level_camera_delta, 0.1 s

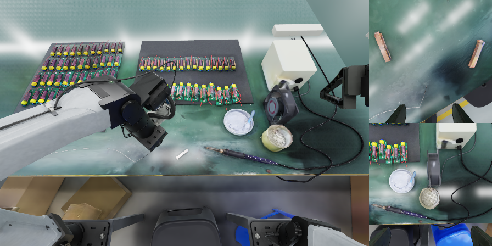R 324 269 195, 0 89 46, 100 0 0, 92. L -110 475 184, 6 100 8, 77 0 -64, 53. Camera 573, -2 90 44, 100 2 0

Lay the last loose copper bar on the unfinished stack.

done
